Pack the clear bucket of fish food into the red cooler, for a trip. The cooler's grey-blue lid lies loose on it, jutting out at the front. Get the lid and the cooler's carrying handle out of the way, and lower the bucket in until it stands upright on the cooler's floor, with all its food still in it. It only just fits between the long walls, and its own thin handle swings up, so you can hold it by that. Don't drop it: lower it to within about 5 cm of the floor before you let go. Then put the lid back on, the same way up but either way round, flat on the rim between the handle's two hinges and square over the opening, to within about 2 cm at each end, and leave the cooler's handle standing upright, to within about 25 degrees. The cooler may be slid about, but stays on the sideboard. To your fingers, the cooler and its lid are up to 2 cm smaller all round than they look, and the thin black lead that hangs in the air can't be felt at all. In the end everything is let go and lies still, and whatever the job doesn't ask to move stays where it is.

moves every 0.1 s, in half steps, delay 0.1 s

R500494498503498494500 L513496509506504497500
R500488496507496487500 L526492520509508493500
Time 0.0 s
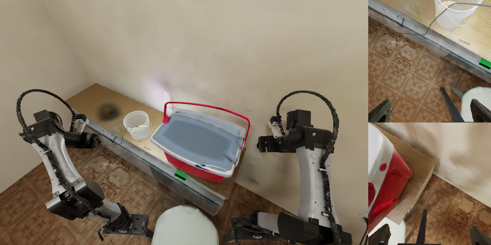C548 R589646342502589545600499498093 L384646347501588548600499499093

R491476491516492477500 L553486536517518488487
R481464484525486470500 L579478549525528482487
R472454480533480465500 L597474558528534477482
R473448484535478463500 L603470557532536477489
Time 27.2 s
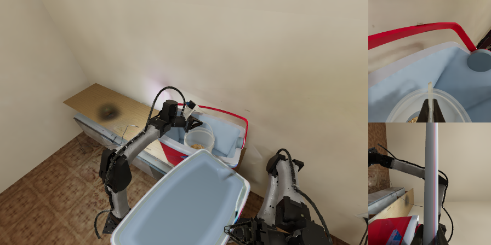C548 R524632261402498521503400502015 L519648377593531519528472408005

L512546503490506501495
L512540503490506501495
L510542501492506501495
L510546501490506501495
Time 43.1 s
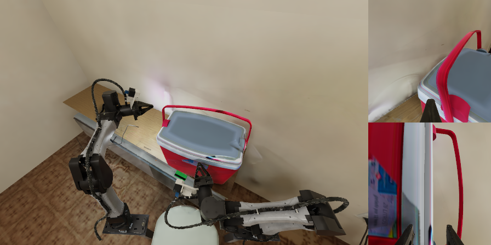C548 R509650319487500599502400501039 L456628389595507531531497405000

hold
hold
hold
hold
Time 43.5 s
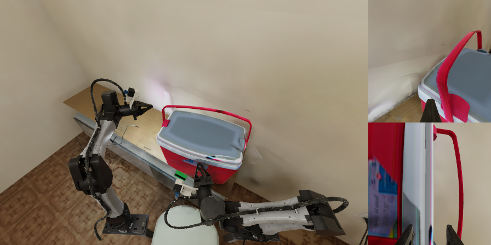C548 R509650319487500599502400501039 L456627389595508532532496405000

hold
hold
hold
hold
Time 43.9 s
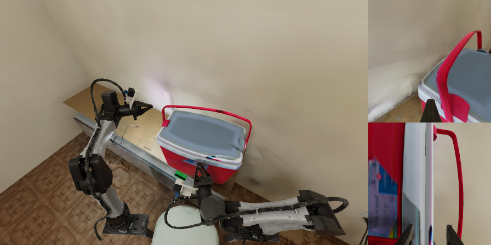C548 R509650319487500599502400501039 L456627389595508532532496405000

hold
hold
hold
hold
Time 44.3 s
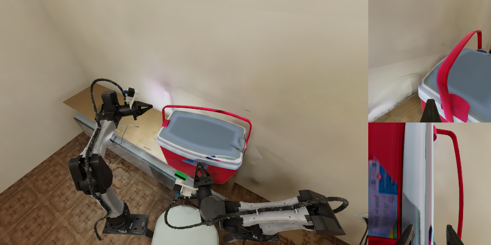C548 R509650319487500599502400501039 L455627389595508532532496405000

hold
hold
hold
hold
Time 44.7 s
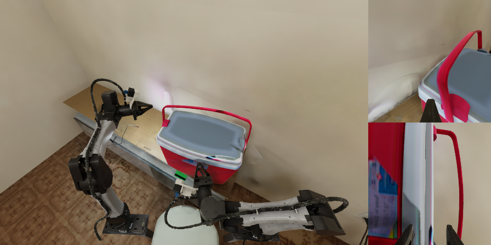C548 R509650319487500599502400501039 L455627389594508532532496405000

done
